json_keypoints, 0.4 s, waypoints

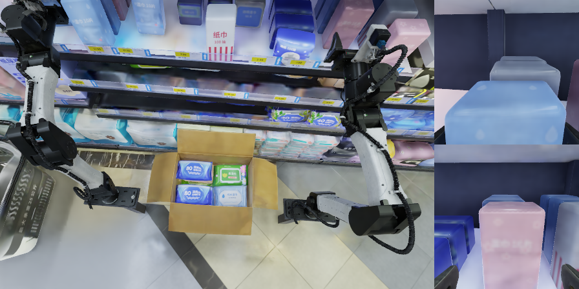R 406 -372 493, 98 0 18, 0 -100 0, 93. L 514 522 498, 98 8 18, 8 -100 1, 93. Camera -149 -21 966, 39 1 -92, 7 -100 2
{"right": {"points": [288.2, -372.3, 471.9, 406.2, -315.5, 493.3, 406.4, -428.5, 493.4]}, "left": {"points": [396.2, 513.3, 476.3, 518.2, 466.0, 498.6, 509.6, 579.0, 497.4]}}

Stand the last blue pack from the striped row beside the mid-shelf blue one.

{"right": {"points": [288.2, -372.1, 471.9, 406.2, -314.9, 493.3, 406.4, -428.9, 493.4]}, "left": {"points": [395.1, 513.3, 477.9, 516.9, 470.1, 499.3, 508.9, 574.8, 498.5]}}
